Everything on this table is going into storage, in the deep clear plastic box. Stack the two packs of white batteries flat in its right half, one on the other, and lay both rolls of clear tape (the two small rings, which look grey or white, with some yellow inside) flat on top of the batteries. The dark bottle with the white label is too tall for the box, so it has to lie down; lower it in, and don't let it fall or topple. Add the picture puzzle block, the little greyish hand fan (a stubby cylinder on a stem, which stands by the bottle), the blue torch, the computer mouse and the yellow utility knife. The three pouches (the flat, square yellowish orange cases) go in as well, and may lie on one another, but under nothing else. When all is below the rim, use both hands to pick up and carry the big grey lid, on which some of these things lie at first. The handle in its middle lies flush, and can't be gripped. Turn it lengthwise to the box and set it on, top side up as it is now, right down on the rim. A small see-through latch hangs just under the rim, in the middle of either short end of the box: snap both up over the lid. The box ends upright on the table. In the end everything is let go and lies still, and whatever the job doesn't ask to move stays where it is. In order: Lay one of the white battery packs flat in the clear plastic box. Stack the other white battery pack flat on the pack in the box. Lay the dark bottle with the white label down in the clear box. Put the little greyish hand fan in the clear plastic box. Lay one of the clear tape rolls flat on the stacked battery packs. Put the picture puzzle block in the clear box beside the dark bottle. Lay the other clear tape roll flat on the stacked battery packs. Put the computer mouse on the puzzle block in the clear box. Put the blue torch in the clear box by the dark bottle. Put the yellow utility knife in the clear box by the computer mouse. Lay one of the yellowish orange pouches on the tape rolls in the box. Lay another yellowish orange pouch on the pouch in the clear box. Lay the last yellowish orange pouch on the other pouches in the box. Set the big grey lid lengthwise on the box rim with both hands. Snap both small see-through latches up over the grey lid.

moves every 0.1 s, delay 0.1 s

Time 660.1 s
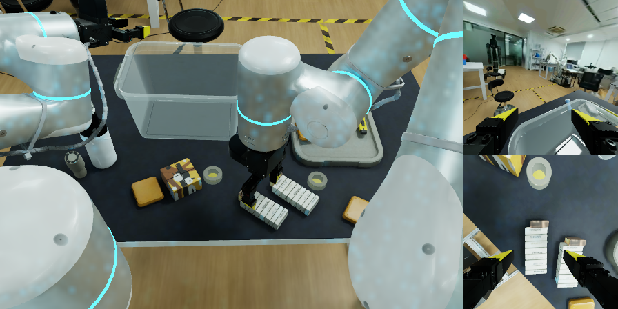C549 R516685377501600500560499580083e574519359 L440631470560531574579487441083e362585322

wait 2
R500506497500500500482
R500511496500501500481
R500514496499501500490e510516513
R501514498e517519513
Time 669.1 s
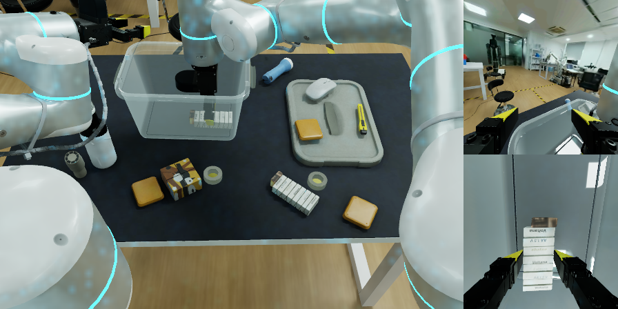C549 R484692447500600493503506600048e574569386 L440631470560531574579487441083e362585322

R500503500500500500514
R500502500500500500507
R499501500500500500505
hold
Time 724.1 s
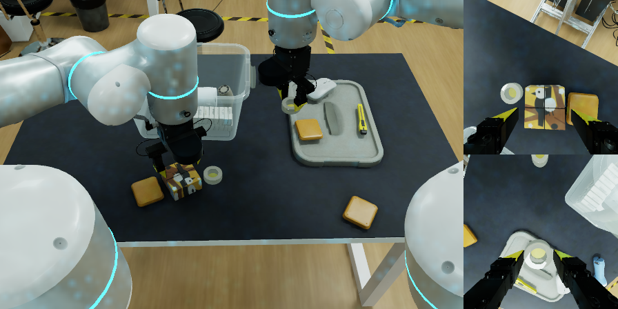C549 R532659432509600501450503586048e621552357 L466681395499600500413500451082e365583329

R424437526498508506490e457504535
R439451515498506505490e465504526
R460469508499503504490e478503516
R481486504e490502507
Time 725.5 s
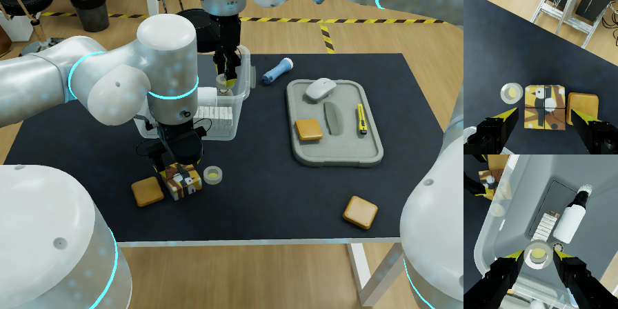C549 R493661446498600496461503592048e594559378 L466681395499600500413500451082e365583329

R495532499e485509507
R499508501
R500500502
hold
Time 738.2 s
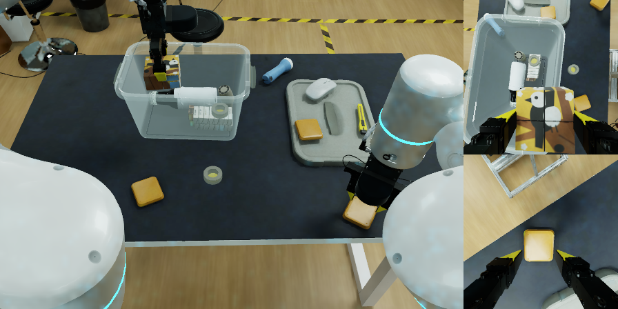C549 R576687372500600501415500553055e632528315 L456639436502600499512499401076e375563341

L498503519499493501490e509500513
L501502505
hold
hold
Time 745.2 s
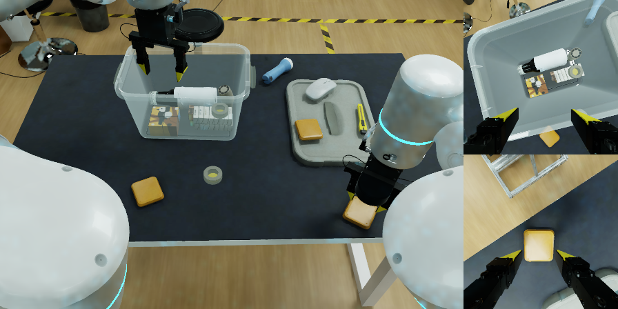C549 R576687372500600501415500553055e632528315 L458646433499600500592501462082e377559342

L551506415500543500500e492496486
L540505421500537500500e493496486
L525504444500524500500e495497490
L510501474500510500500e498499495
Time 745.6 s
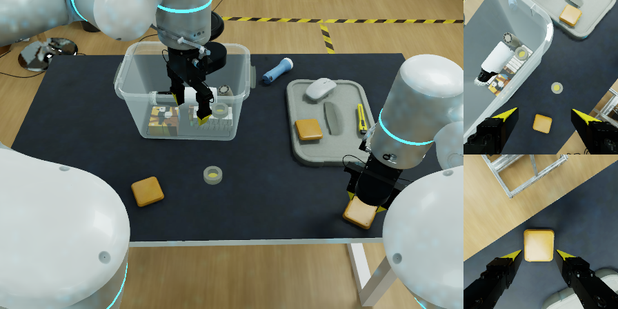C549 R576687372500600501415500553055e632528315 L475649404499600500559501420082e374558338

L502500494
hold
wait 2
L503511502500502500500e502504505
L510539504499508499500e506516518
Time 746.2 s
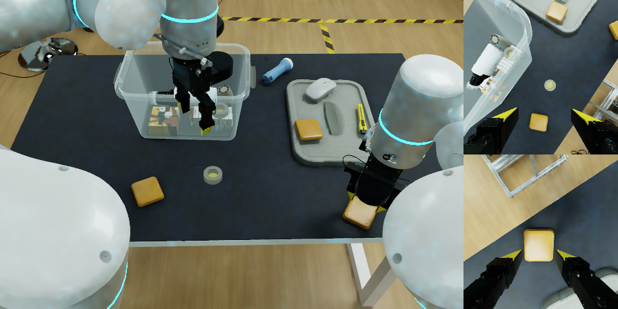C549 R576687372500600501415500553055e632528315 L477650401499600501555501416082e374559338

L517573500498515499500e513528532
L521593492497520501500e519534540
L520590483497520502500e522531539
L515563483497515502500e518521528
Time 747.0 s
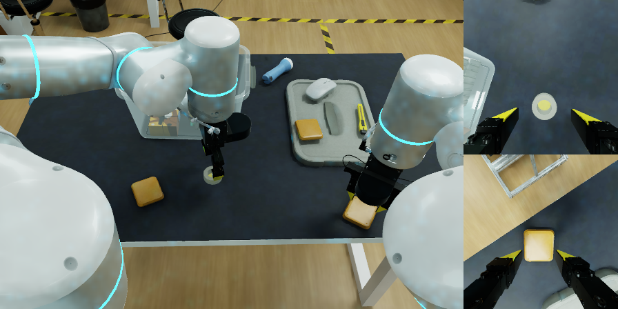C549 R576687372500600501415500553055e632528315 L485686399499600500526500403082e381572352

hold
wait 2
L500505500500500500490
L500509500500500500490
L499513499499500500495
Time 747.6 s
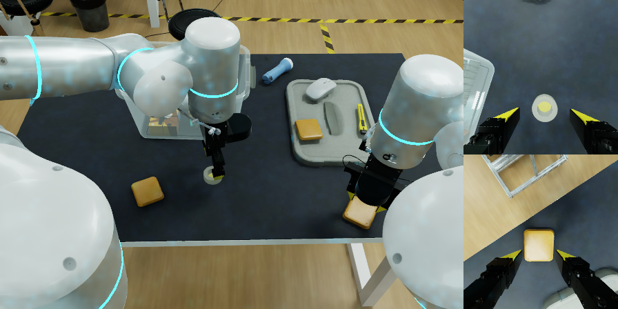C549 R576687372500600501415500553055e632528315 L486688399499600500526500404075e382573353

L499513499
L498509499
L499508499
L500508500
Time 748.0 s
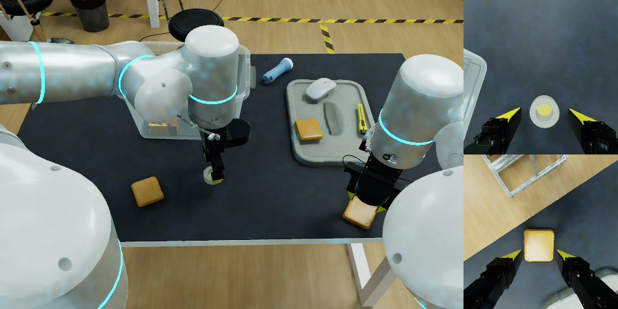C549 R576687372500600501415500553055e632528315 L485692399500600500526500404073e382574354

L500508500
L500507500
L500507500
L500505499
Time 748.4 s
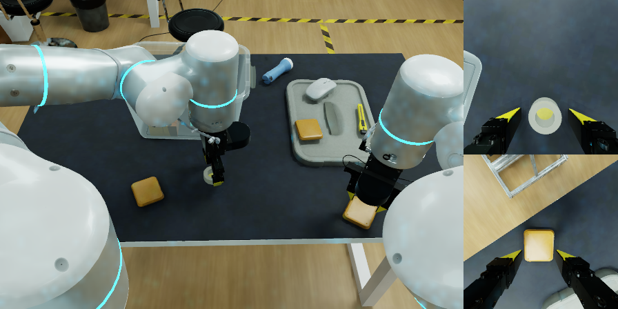C549 R576687372500600501415500553055e632528315 L485694399500600500526500404073e383575355

L499502499500500500460
L500500500500500500460
L500500500500500500460
L500500500500500500460
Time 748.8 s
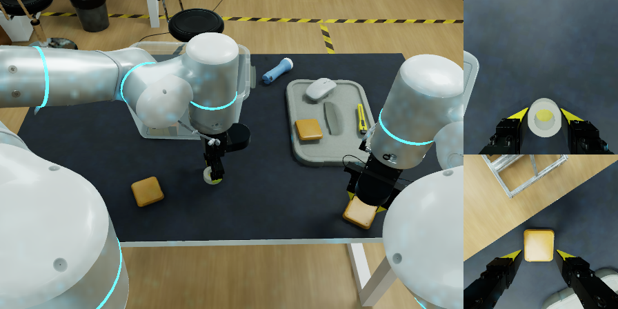C549 R576687372500600501415500553055e632528315 L485695399499600500526500404048e383576355

L500500500500500500460
L500500500500500500460
L500496500
L500492500
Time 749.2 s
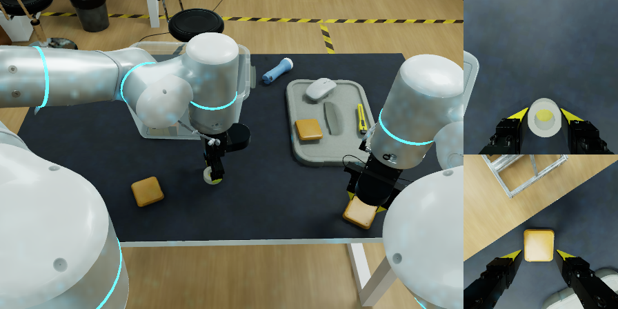C549 R576687372500600501415500553055e632528315 L485695399499600500526500404048e383575355

L500488500
L501487500
L501488500
L501488500
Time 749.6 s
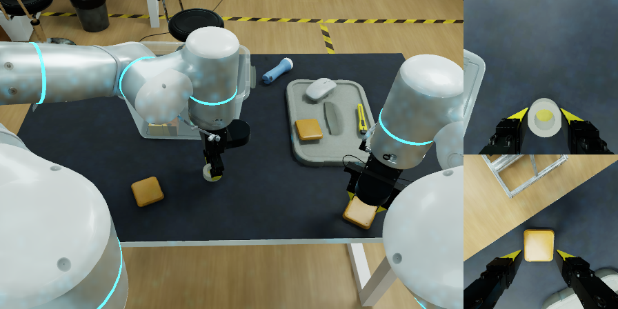C549 R576687372500600501415500553055e632528315 L485692399499600500526500404048e382574354

L500492500
L500496500
hold
hold
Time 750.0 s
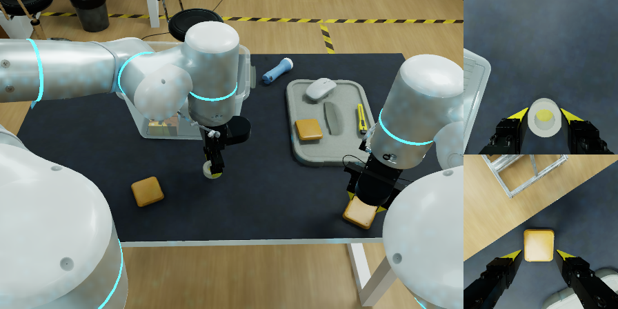C549 R576687372500600501415500553055e632528315 L485689399499600500526500404048e382573353

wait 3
L501489501500502500490e499498498
L503464504499507500490e496492494
L505434507498512499490e493487489
L505415508499515498490e491483485
L503416506501514498490e491483485
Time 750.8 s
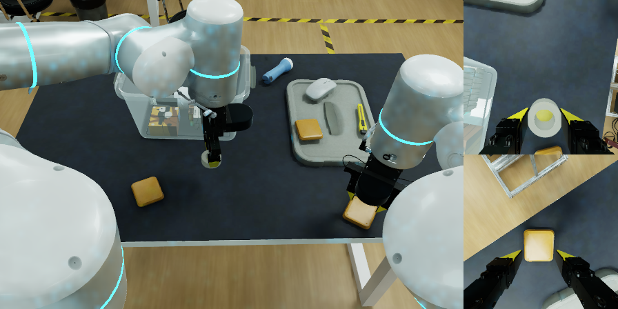C549 R576687372500600501415500553055e632528315 L485673398498600495512495401048e380570351

L501440503502509499490e494487489
L501471503502504499490e497494494
L500492502
hold
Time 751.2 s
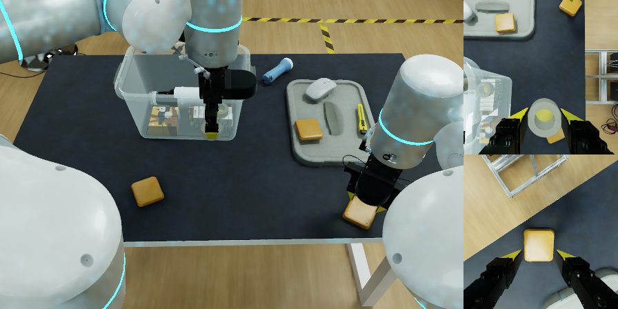C549 R576687372500600501415500553055e632528315 L486654399499600496501496400048e378565347

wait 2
L497496511e502498502
L488486538501500501490e506496506
L479472568e511494512
L475461582501499499490e514494515
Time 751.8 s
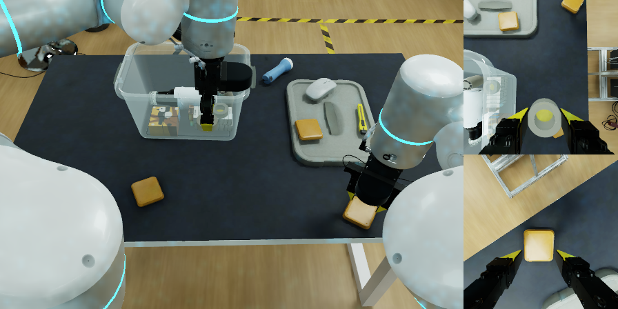C549 R576687372500600501415500553055e632528315 L483652404497600495499495400048e379565347

L476460577e514494515
L484470554500498498490e511496512
L495485526e507498507
L501496508
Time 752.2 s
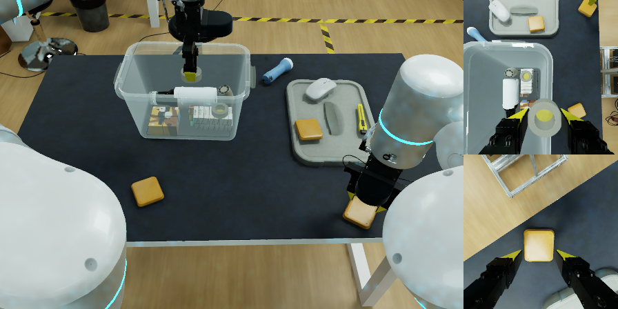C549 R576687372500600501415500553055e632528315 L473638431498600495498495400048e383562352

L502500501
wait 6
L501512506e502505504
L504542519499500498490e508517514
L506577530e516531525
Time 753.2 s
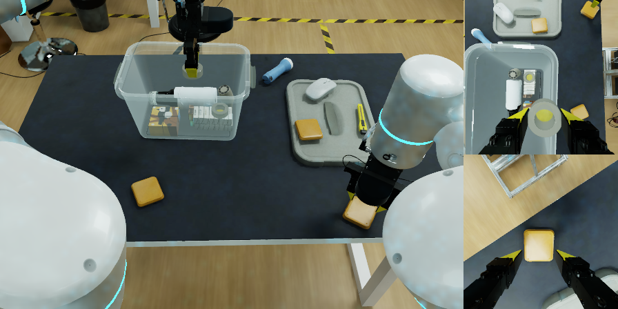C549 R576687372500600501415500553055e632528315 L475641434500600496498496400048e385564354

L503599532497500501490e523536531
L504595525497502503490e527532530
L502568515498502503490e521521522
L501532505e511509511
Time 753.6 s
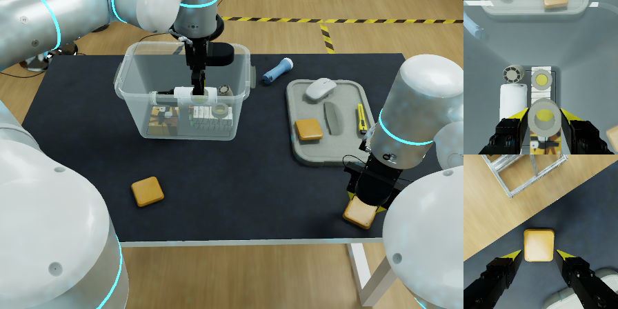C549 R576687372500600501415500553055e632528315 L476672446501600495497495400048e391575363

L500510501
hold
hold
hold
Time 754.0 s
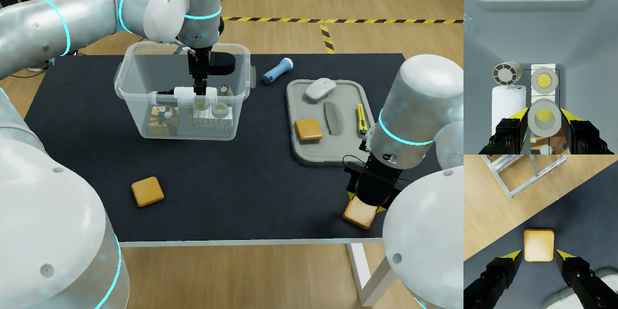C549 R576687372500600501415500553055e632528315 L476677447500600494496494400048e394577365

L500505500
L500508500
L499507500
L499506500
L499507500
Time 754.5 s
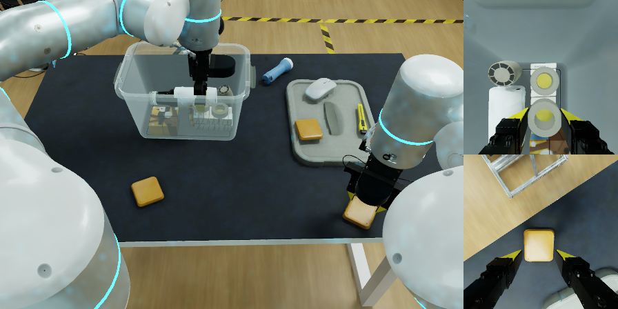C549 R576687372500600501415500553055e632528315 L477679447500600494496494400048e394578365

L499506499
L499505499
L500505500
L499504500500500501514
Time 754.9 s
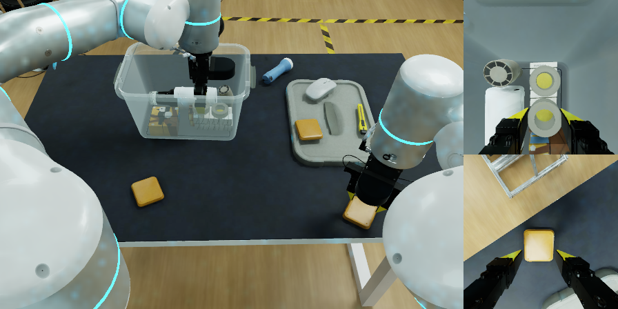C549 R576687372500600501415500553055e632528315 L476681447500600494496494400048e394578365

L499502500500500501507
L500500500500500500505
hold
hold
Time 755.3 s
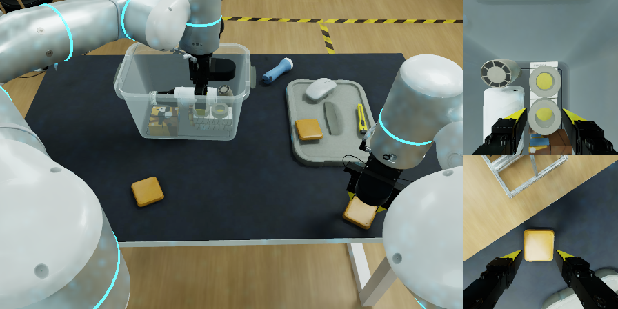C549 R576687372500600501415500553055e632528315 L477682447499600494496494400055e394579366

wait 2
L499495500
L499489501
L500485501501500500526
L502483501501500500526
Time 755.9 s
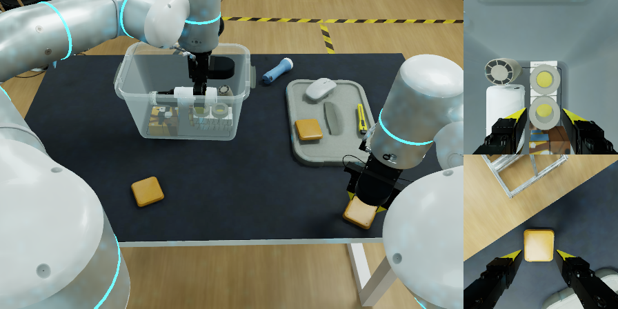C549 R576687372500600501415500553055e632528315 L476680447499600494496494400060e394578365

L501489500500500500514
L501495501
hold
hold
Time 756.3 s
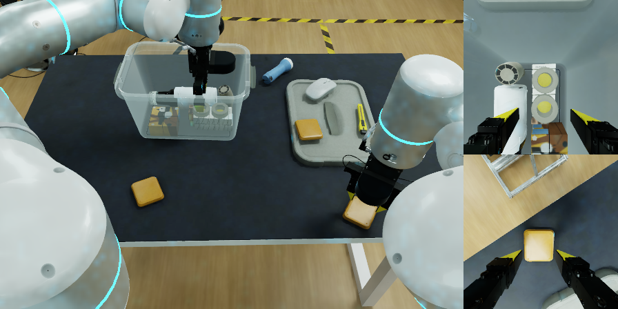C549 R576687372500600501415500553055e632528315 L476676448499600495496495400080e394576365

hold
L504491506e504497502
L514470518501500500500e514491510
L530446531e528485518
L545432534e537484523
L550436529e539486522
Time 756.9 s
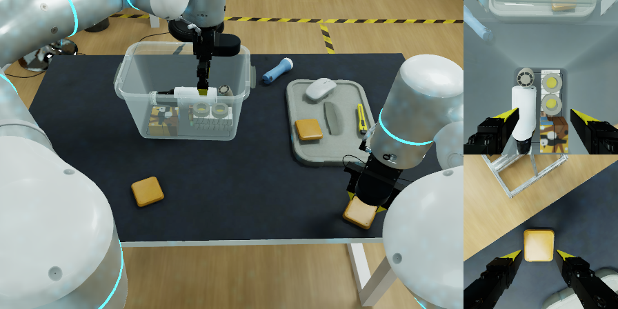C549 R576687372500600501415500553055e632528315 L480664454497600494497494400080e399573369

L540455518e530491516
L523479508e515497508
L508494502
hold
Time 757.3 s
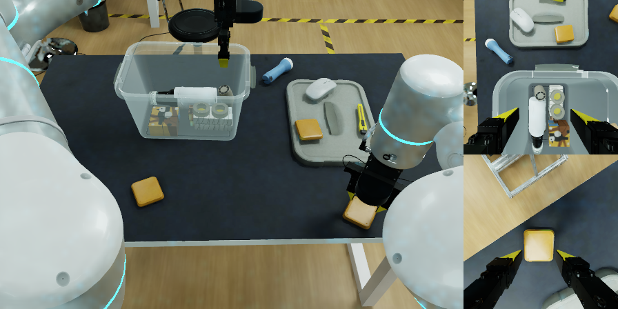C549 R576687372500600501415500553055e632528315 L492649460499600495496495400080e409569374

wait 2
L505498506e506500503
L518490519503497500500e518500509
L537480537507492499500e535500517
L558472549510489498500e553501522
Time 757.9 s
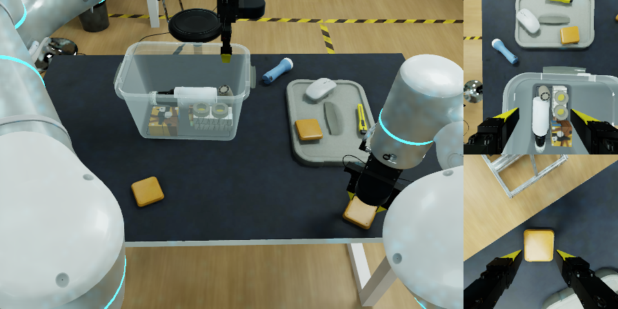C549 R576687372500600501415500553055e632528315 L495647465498600498501498400080e414569376

L576470553511487497500e569504525
L591476549510485495500e582509524
L600490540507484493500e591515520
L601510527503482493500e596522513
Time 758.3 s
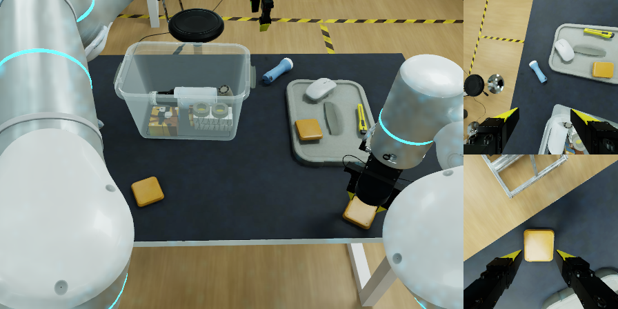C549 R576687372500600501415500553055e632528315 L519637487500599514524513404080e438571384

L597533512498481493500e597529506
L591555494494481494500e594533497
L577574479491482497500e586535491
L562584467489484499500e575537486
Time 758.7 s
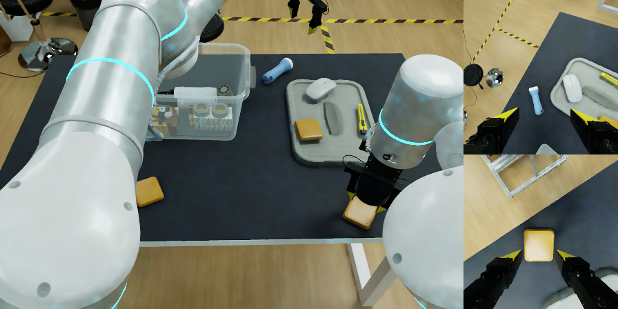C549 R576687372500600501415500553055e632528315 L550650493502599514553511416080e470581386

L548580462488486500500e561533484
L533568465490489501500e546527485
L528544470492493498500e528517489
L514519485497498499500e512507495
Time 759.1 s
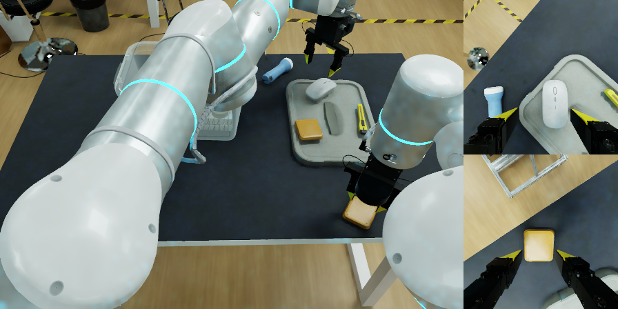C549 R576687372500600501415500553055e632528315 L564677482499600501568502426080e491592381

L504506496
L498502501
L499502500
hold
